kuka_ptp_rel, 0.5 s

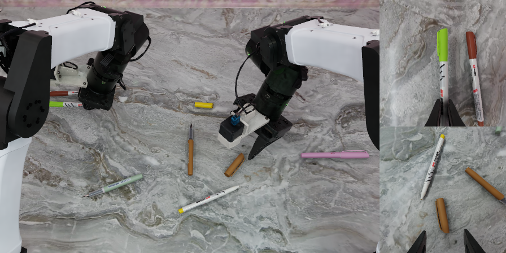R joints 24 119 84 -66 -28 -112, 277 -93 54, -35 37 -86, 73 69 0, 45. L joints -21 128 96 -65 -26 -110, 393 233 34, 5 46 -89, 100 -4 3, 9. Camera -111 0 724, 54 2 -84, 2 -100 -1

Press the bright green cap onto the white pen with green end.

R: GRIP(45.1)
L: PTP_REL {A1 -0.08, A2 0.48, A3 0.36, A4 -0.18, A5 0.06, A6 -0.15}
L: GRIP(0.0)
